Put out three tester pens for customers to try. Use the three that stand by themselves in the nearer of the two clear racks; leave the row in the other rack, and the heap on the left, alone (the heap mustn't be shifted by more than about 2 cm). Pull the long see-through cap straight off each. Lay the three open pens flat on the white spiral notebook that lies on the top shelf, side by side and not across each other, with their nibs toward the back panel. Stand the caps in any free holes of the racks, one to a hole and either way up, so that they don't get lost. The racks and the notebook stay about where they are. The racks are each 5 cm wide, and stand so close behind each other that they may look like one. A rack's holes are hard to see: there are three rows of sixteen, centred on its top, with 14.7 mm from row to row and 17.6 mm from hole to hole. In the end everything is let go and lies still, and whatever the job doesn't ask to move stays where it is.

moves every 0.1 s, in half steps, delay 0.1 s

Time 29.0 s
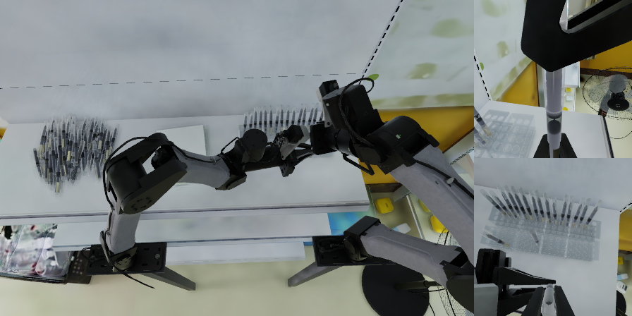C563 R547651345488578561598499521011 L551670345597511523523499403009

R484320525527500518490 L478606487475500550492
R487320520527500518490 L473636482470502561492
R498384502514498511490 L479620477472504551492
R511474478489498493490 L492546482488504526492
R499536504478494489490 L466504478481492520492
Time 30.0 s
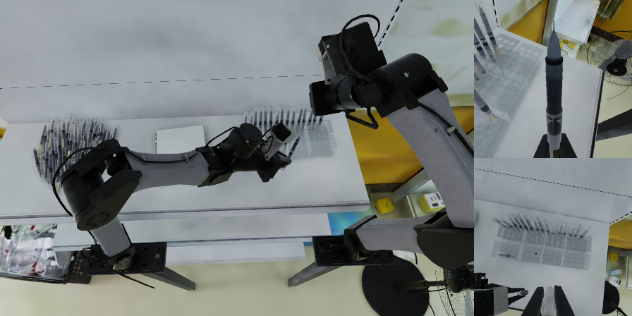C563 R544636357490582557598499520011 L532679340582551525541477412009

R504602556492492507490 L350522503440446538492
R509616549491492504490 L344530510440444540492
R510622547491492504490 L348530511440446540492
R512622548491492504490 L356520513443448536492
R513620544491492504490 L364508521446450533492
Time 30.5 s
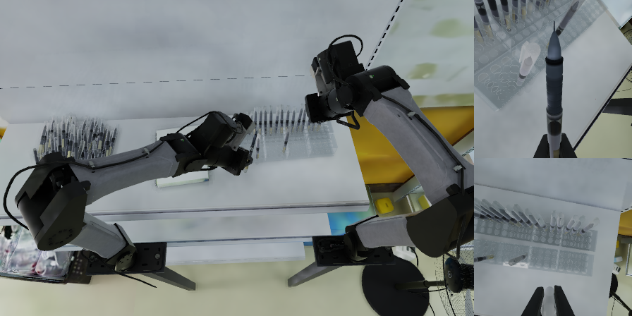C563 R549660364493589545598498519011 L504683343558577525573464442009

R515618542491494504490 L372502525448450529492
R508596537495494505490 L374506523446452529492
R503576531499494506490 L377518518442454530492
R496560518501494506490 L378530516440456530492
R497558503499496506490 L380532512438458529492
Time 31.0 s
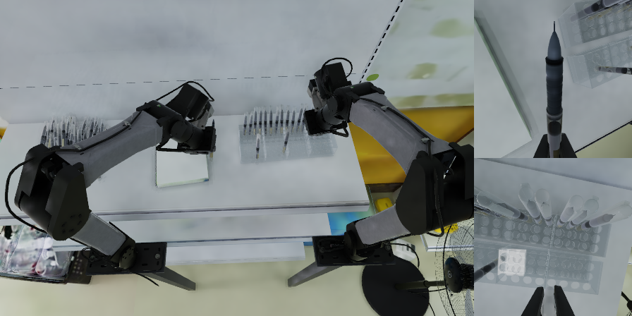C563 R554682366496594535598496520011 L477685353534592517593468484009

R496542501498496508490 L406534510448466523492
R494524507500496508490 L429538507459472518492
R493508513502496509490 L461548491471484512492
R493504513504498509490 L479554483480494506492
R493506511502498509490 L493536486489498504492
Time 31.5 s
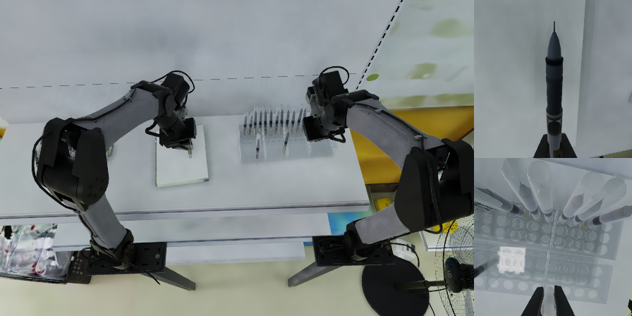C563 R554687366497594533598496521011 L461694358521598500597479511009

R494506509502498509490 L495524487491500502492
R495506505501498506490 L498510491494500501492
R496506501 L498508491
R498502502 L498506491
L498508489494500501492
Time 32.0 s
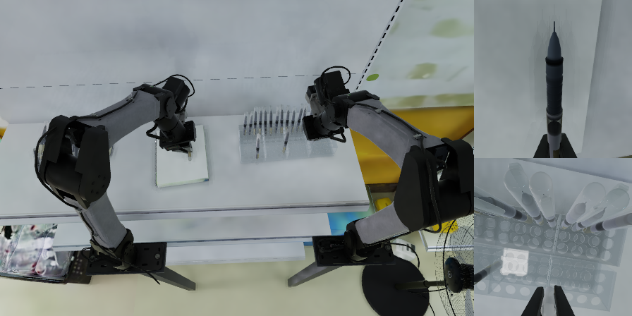C563 R553688367493594534598499521011 L461697358521598498597480512009

L500506490494500501492
L500506490
L500504492
L500500492
L500500492
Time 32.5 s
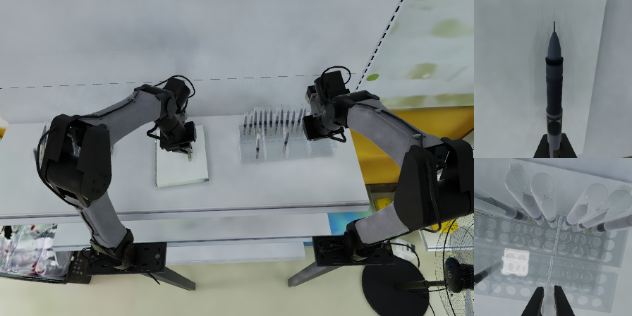C563 R553688367493594534598500521011 L461698358521598497597480512009

L500500492
L499500494
L499500496
hold
hold
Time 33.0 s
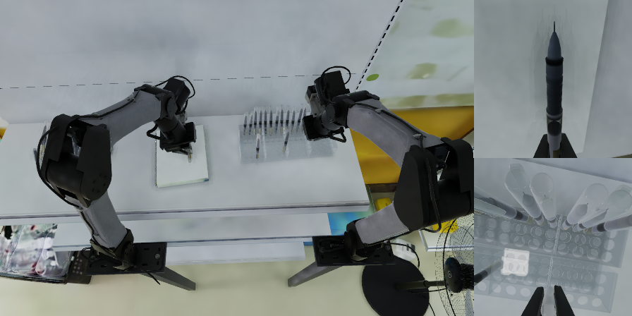C563 R553688367493594534598500521011 L460698357521598496597480512009

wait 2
R506500501
R512500503
R510498502
R506500501
hold
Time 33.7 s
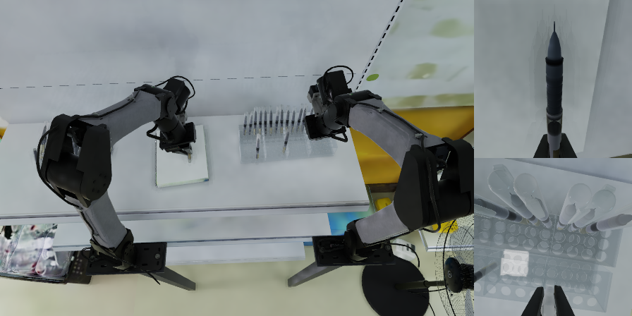C563 R555688367493594534598500520011 L460698357520598496597480512009

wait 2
R499502496 L503510503
R500504492 L505522505504500499492
R499506494 L503528503
R499508494 L505526505504500499492
R498506498 L508518512
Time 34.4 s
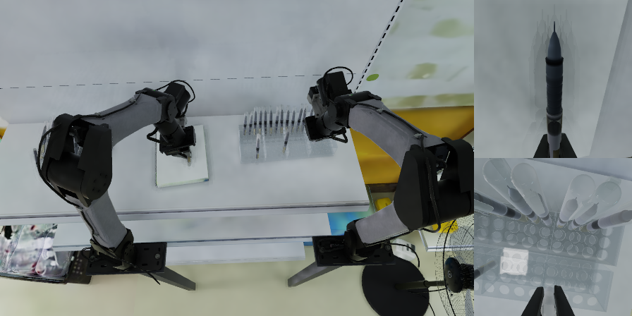C563 R555689367493594533598499521011 L460701355520598493597481513009

R498508500 L509516514506500499492
R498508502 L508510512506500499492
R498508502 L507506514506500499492
R498510500 L505502513506500499492
R498514498 L505502513506502499492
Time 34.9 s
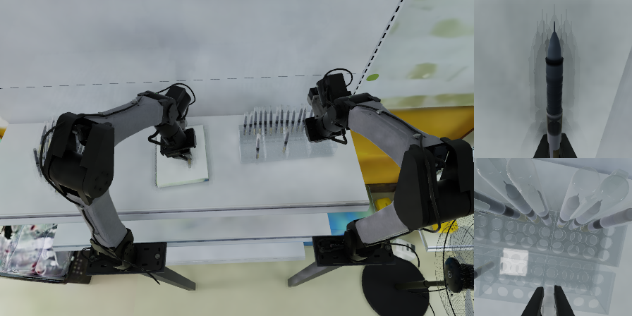C563 R555690367493594534598499521011 L460703354519598493597482514009

R499518496 L505502513506502499492
R501520494 L505502513506502499492
R500518492 L503500513506502499492
R500516490 L504500511
R500514492 L503500507
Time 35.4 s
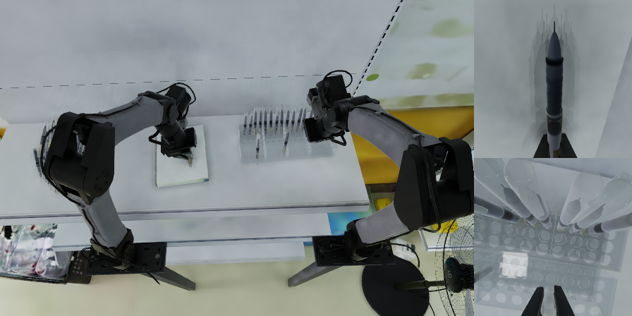C563 R555691367493593536598499521011 L460704356520598495597481514009

R500512492
R500512492
R500512492
R500510492
R500508492
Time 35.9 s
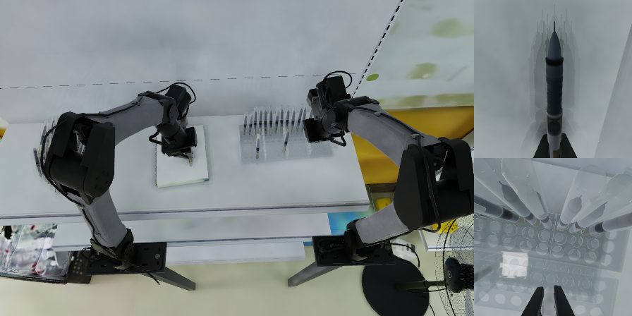C563 R555692367493593536598499521011 L460704356520598495597480514009

R501506494
R499506494
R499504494
R501502494
R501502496
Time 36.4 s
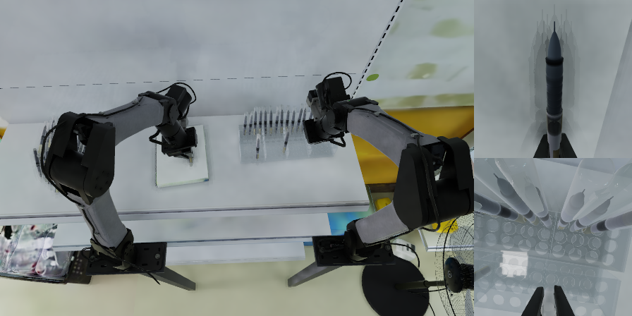C563 R555692367493593535598499521011 L460704356520598495597480514009

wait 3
R500502500504500501490 L500500500500500500514
R500504502509500504490 L500498500500500500510
R500506502515502505490 L500498500500500500508
R500504502521502507490
R500500502525502510490 L496468507518512494500
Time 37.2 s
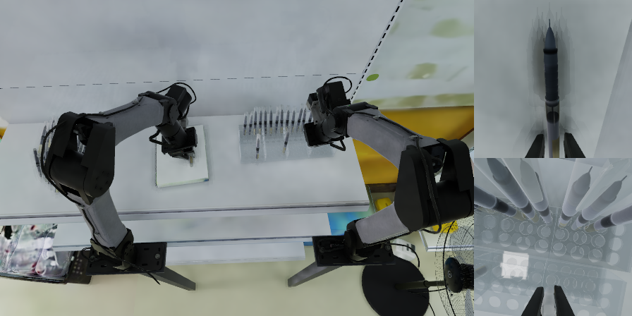C563 R555695366492593537598500521011 L460704356520598495597480514019

R499498504526502510490 L493436515534524487500
R499496506528502510490 L506406518553532481500
R500496508528502510490 L520384521569534476500
R501498506523502509490 L557392513576536474506
R499500504517502506490 L587412503576536474506
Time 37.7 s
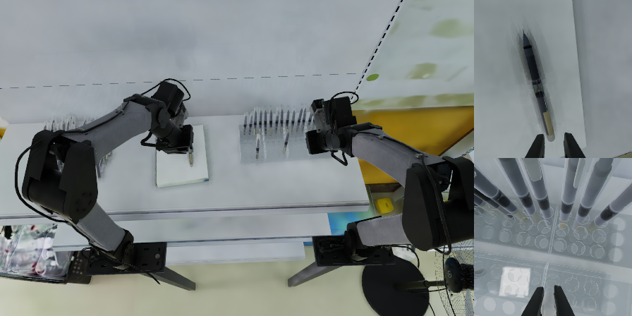C563 R555697365487586549598503521011 L461693357527595513596473494020

R501502504510502502490 L615428491574538473508
R502502502506502501490 L619428492576536474505
R500502502502502500514 L615418497578532470508
R502502502502502500514 L616408501581530469505
R500502502502502500512 L617402499582530465507
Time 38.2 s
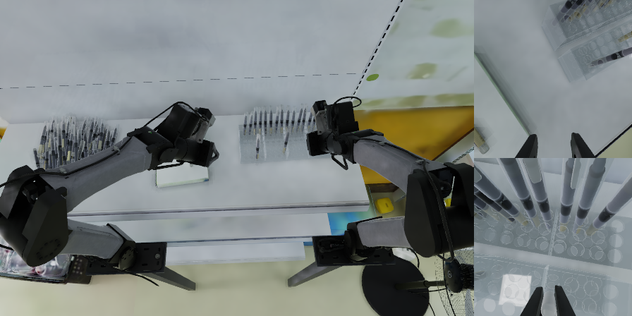C563 R555697365485583553598504521018 L482686348547581534585470456032

R504504501 L617398498580530463505
R507484471495492497500 L618394494581530461508
R508466438489480493500 L619386492581530459506
R476440435495470493512 L618390485579532460508
R439420452505464495512 L613402482574532461505
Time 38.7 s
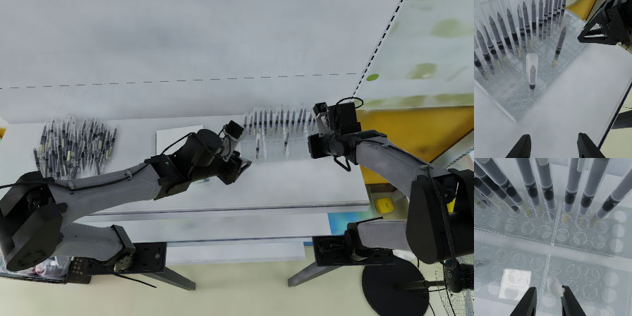C563 R556695360484585550597503525027 L505676341569557546564482425044

R407420483513462497513 L592436482559528472505
R392418509516464500507 L571460483546522479500
R414428538518478502500 L542460495533512483500
R434444557516492502500 L521458505524504485500
R455460564512500501500 L508456510518498484500
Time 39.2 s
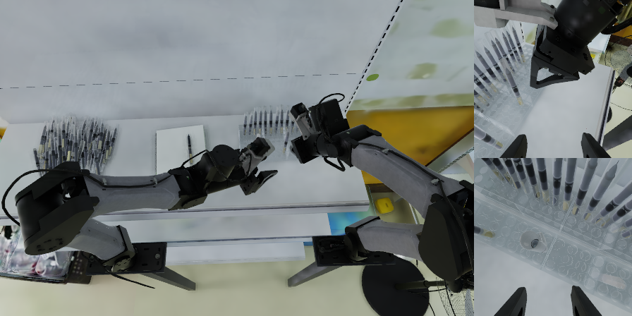C563 R540687356474585545588502547042 L521674336581541543547498412049

R458462569514502503500 L506460510514496485500
R470456559516504503500 L504464509509496486500
R477452548519504506500 L502468509509498488500
R481450539519504506500 L502472509507498487500
R482450537519504506500 L501476506507498489500
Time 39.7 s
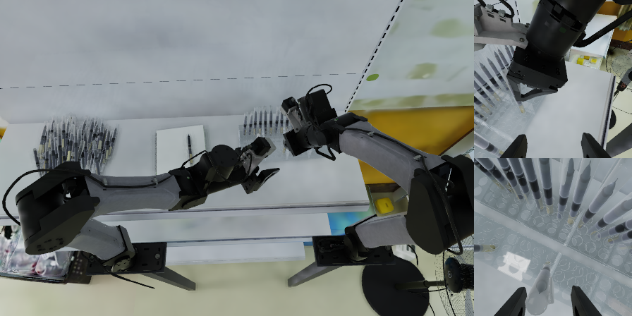C563 R537688360475587542588502548042 L522671336582536544547501412049

R482450537519504506500 L499482506504498493500
R482452537519504506500 L499488504
R485458531517504506500 L500492502
R491472523514502503500 L498494502
R495484513508502502500 L498496502
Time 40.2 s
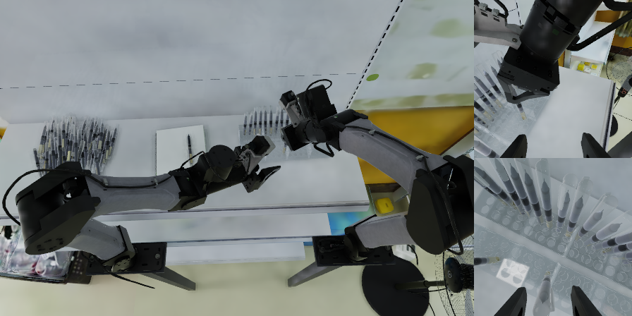C563 R535684364474584547588501547042 L522669337583532545548501412049

R498490508 L498496500
R499492504 L500496498
R500494502
hold
hold
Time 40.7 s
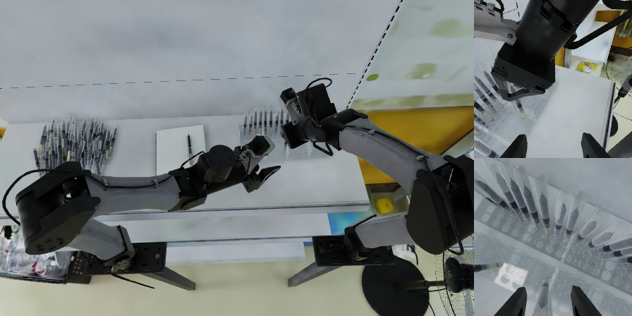C563 R535683365474583549588500547042 L522669337583532545548501412049

hold
hold
hold
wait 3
R493498492
R489498487
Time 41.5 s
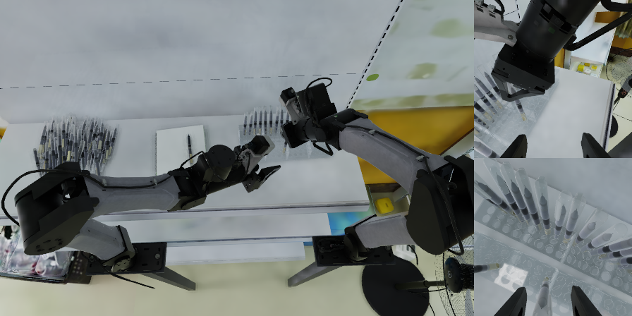C563 R534683365474583550588500547042 L522669337583532545548501412049

R490500488
R496504491
R503506495
R503508495
R503508495
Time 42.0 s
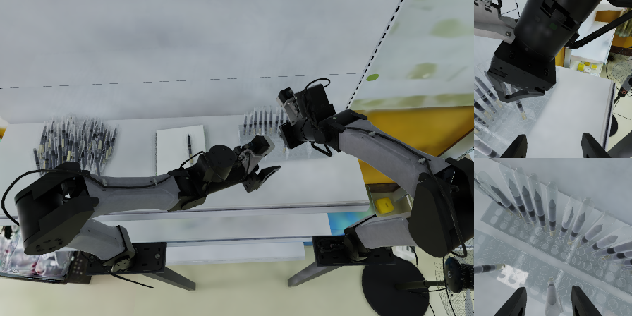C563 R533681364473582550588500547042 L522669337583533545548501412049

R503508495
R503508495
R501508494
R501508494
R501508494
R503508495
